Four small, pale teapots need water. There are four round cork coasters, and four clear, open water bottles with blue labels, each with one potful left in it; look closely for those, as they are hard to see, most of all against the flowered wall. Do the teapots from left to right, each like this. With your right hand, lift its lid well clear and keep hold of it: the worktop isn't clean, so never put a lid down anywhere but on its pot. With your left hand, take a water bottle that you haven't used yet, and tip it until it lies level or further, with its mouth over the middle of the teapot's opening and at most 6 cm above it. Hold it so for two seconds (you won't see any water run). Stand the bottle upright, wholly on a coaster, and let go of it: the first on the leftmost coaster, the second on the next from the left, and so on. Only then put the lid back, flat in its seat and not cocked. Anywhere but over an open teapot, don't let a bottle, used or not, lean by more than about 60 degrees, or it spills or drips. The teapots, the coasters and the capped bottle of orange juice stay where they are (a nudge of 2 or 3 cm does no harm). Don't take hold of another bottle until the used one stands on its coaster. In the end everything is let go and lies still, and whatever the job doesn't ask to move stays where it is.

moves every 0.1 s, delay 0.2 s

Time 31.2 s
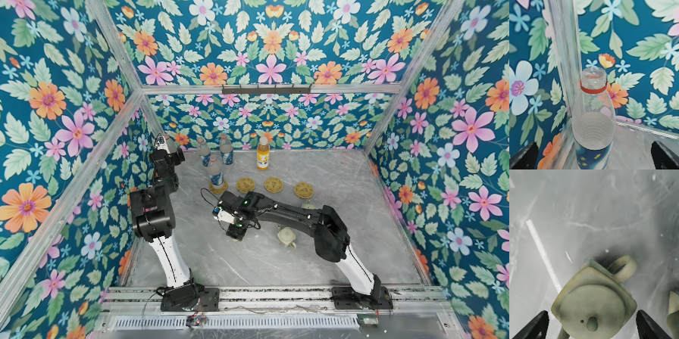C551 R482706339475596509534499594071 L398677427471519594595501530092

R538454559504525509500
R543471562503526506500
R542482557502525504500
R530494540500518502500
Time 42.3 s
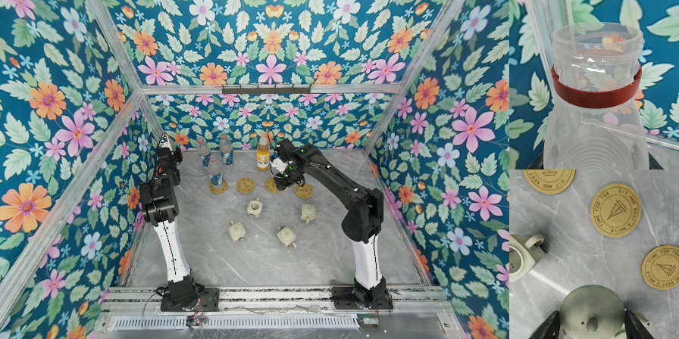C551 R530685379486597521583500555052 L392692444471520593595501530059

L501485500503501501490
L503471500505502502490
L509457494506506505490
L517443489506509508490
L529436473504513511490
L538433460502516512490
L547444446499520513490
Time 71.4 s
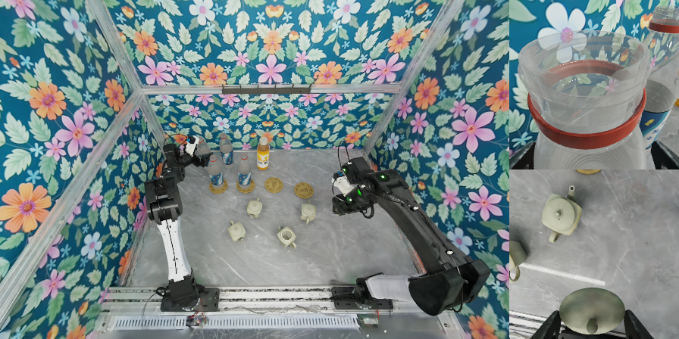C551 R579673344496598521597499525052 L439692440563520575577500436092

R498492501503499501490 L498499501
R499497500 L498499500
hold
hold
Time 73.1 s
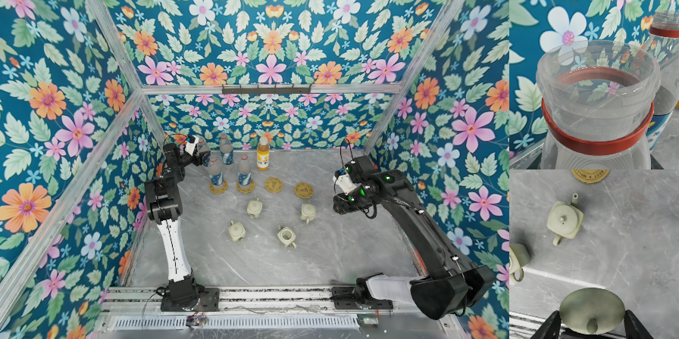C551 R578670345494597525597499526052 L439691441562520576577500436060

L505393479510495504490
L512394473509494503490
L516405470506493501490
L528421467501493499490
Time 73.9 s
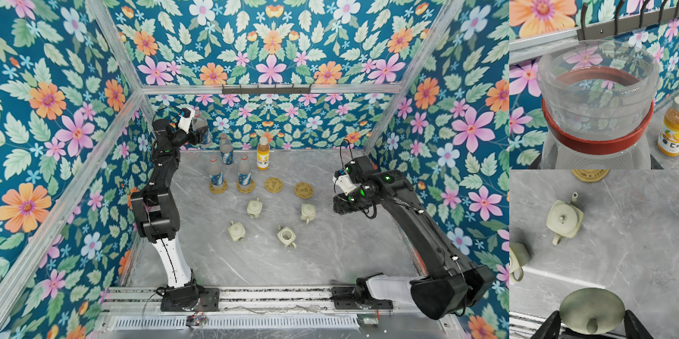C551 R578670344494597525597499526052 L447641430554509584583513445060

L552466445493494491490
L551479442491494490490
L551489440490494490490
L548499440489494490490
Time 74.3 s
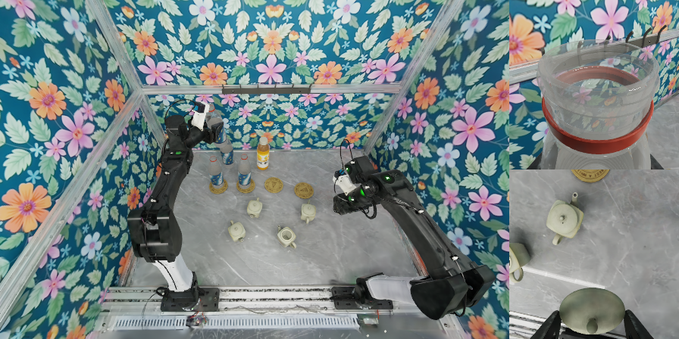C551 R578670344494597525597499526051 L467627416553509584584505447060

L546506440489494489490
L543512441489494489490
L542516442489494489490
L540519444489495489490
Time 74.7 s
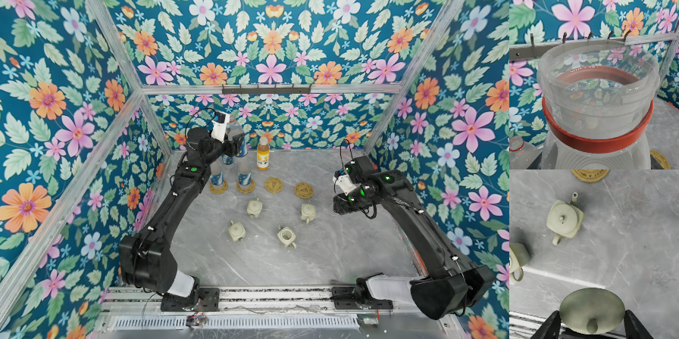C551 R578670344494597525597499526051 L487627396554513583584492447060

L538521445489495488490
L536524445489495487490
L536524446489495487490
L535523447490495486490
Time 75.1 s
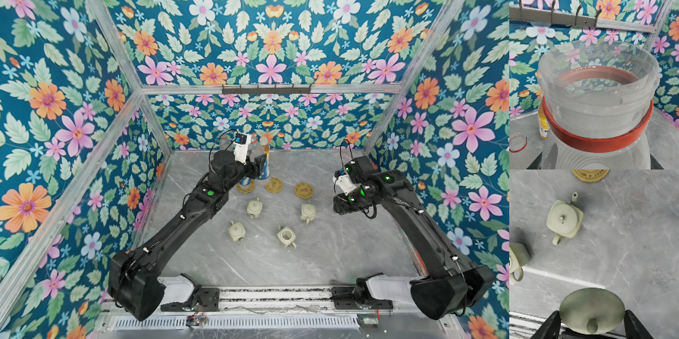C551 R578670344494597525597499526051 L506636377557518580582478447060

L535520448491495484490
L533521448490495483490
L533522449490496482490
L533525451489496481490
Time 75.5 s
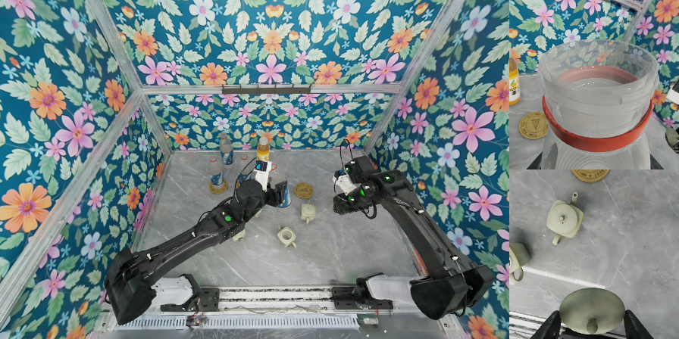C551 R578670344494597525597499526051 L523649357561525575578464449060

L535531452487497481490
L535542453485499483490
L534547453483501483490
L525554462483501486490
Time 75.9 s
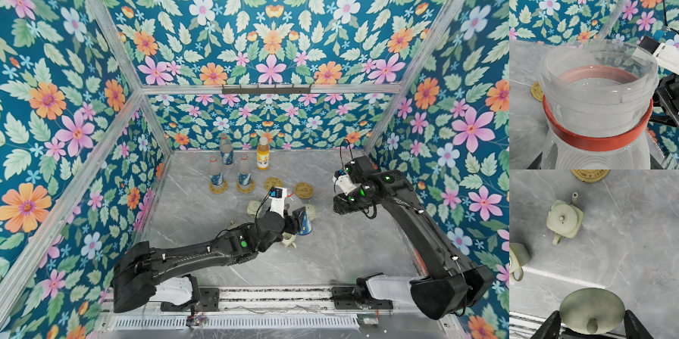C551 R578670344494597525597499526051 L540663335567528569570446453060

L517559469482501489490
L507548482484499490490
L502535490485499489490
L500518495487499488490
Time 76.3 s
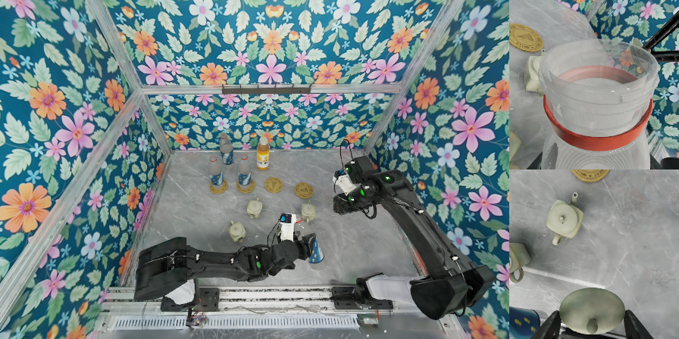C551 R578670344494597525597499526051 L547682324571535562566436461060

L501510496487500487490
L500507497488500488490
L500508496488501489490
L499508497488501490490
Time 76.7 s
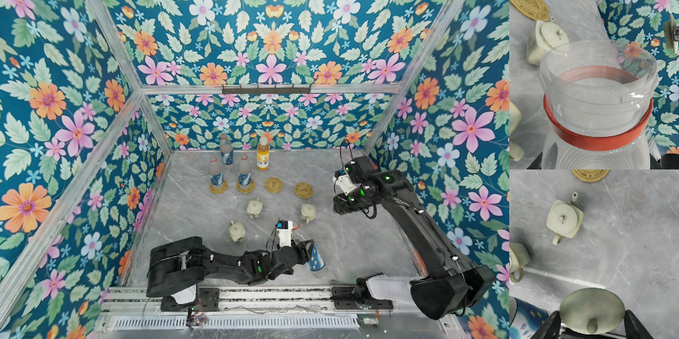C551 R578670344494597525597499526051 L548691322573537558560426471060

L499507497488501490490
L500506496488501491490
L500506495488501491490
L500505494488501491490
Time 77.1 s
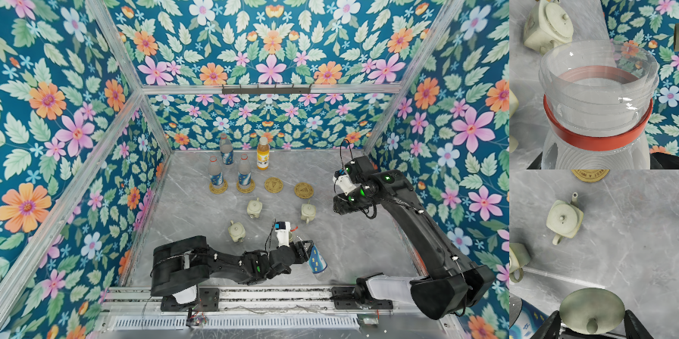C551 R578670344494597525597499526051 L548693321576537553553418481060

L500504494488501491490
L500503495488501491490
L500502496488501490490
L500502496487501490490
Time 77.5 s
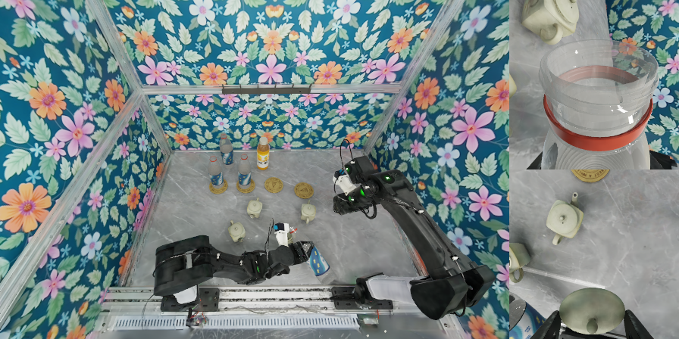C551 R578670344494597525597499526051 L549695319579537549546412491060

L500501495487501490490
L500499495486502489490
L499499495486502488490
L499499496485502488490
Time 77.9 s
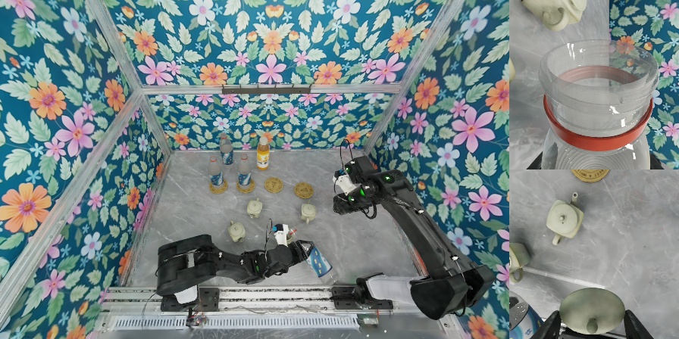C551 R578670344494597525597499526051 L550695319582535545539408502060

L499498496485502488490
L499495496485502488490
L498494496485502488490
L498494496485502488490
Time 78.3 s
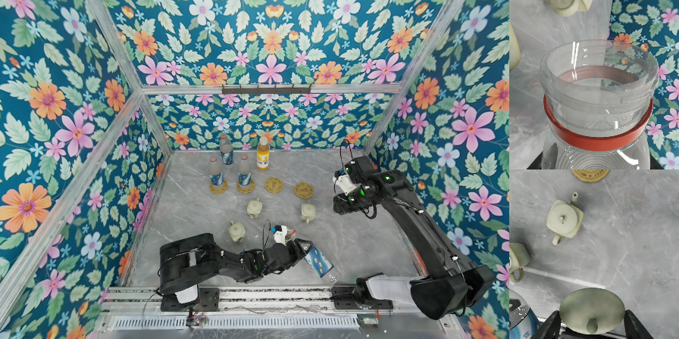C551 R578670344494597525597499526051 L550696318586533540529406516060

L497494497485502488490
L496497499487501490490
L494498501490500493490
L495499501494500495490
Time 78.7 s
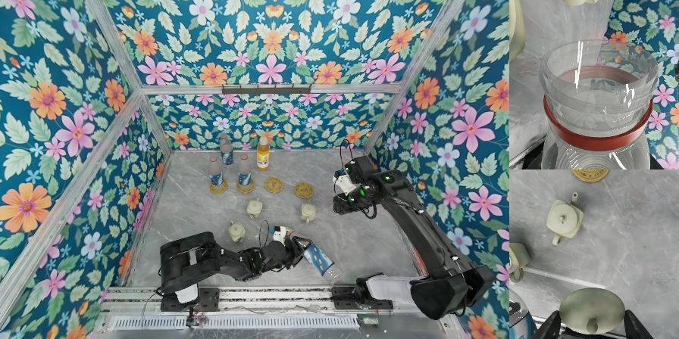C551 R578670344494597525597499526051 L550695318589529536518407531060

L496498500496501497490
L497498498498501497490
L497499498
L497499498
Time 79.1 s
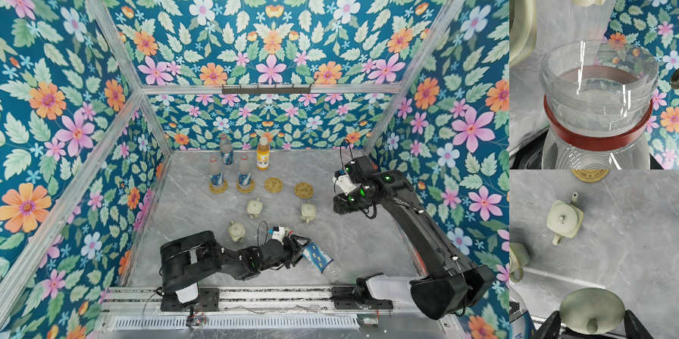C551 R578670344494597525597499526051 L550695319589528535515408536060

L496499498
L497499499
L498498500
L499496500
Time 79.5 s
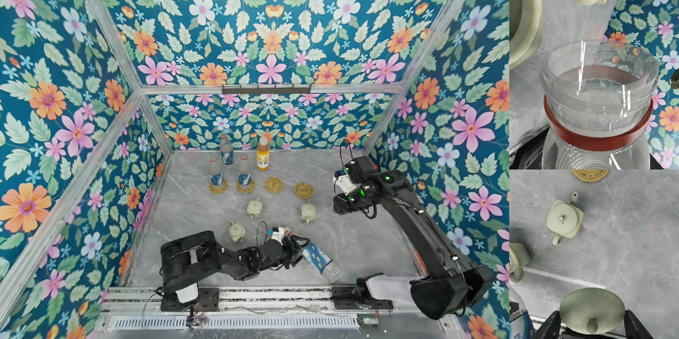C551 R578670344494597525597499526051 L549695318590528534515408537060

L500497500
L500497500
L500498500
hold
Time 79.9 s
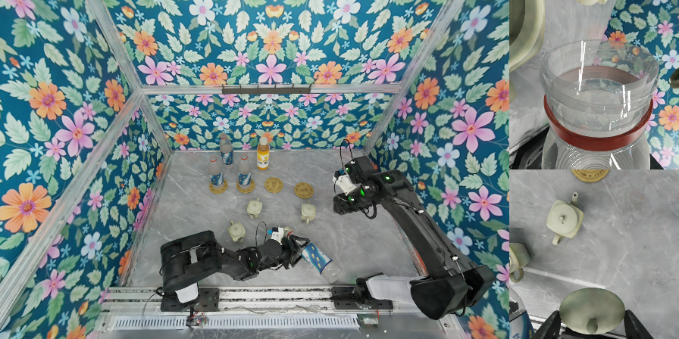C551 R578670344494597525597499526051 L549695318590527534514408536060

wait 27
L495507503511499511490
L491515507522498522490
L491511508529497527490
L494506507532498529490
L497499506533499528490
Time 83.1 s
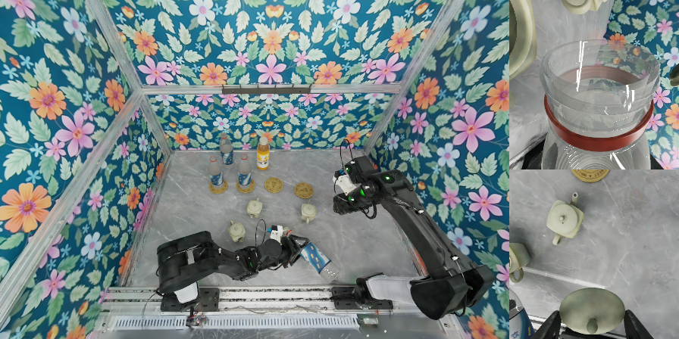C551 R578670344494597525597499526051 L547695320588530537521406526060

L497494509534499527490
L493497512534498529490
L490499515534498531490
L489495513533498531490
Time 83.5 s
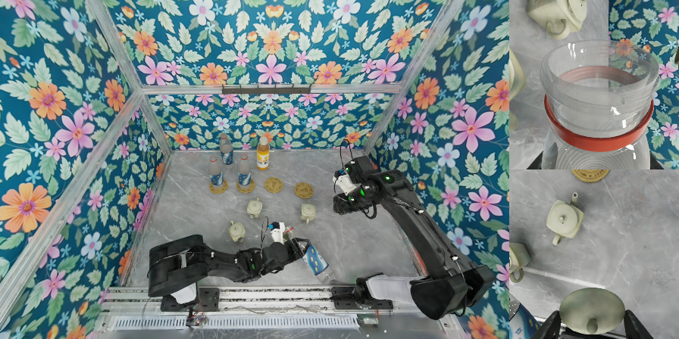C551 R578670344494597525597499526051 L546694320580536547542410497060

L490489511532499531490
L495476508530500527490
L500466508529501524490
L503451520527499518490
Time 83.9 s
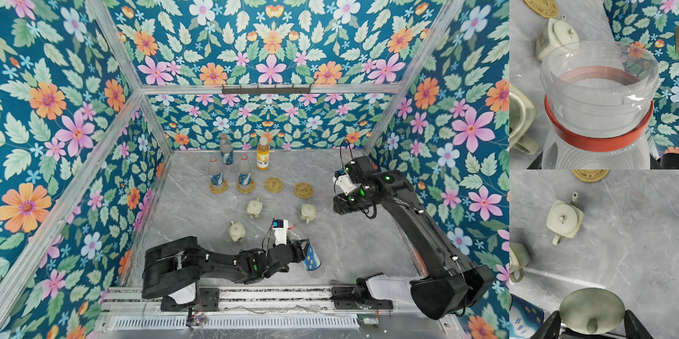C551 R578670344494597525597499526051 L544691323571539558563428471060

L505441531526498515490
L499442549524495512490
L493448563523492512490
L483464576522489513490
